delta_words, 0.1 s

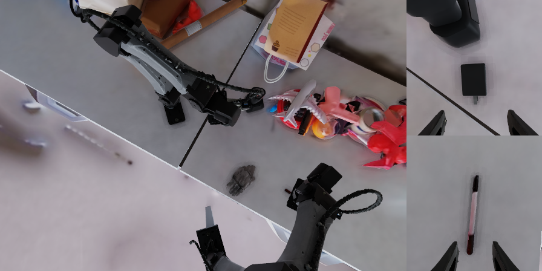R 345 750 -99, 32 93 -19, -46 -2 -89, 41. L 77 734 223, 39 91 17, 7 15 -99, 70. Camera 812, 0 99 17, 100 0 0

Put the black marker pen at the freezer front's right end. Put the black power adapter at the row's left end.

R right 6 down 4 away 5 cw 6 tipright 4 close 2 L right 2 down 7 tipaway 1 ccw 3 tipright 3 close 1
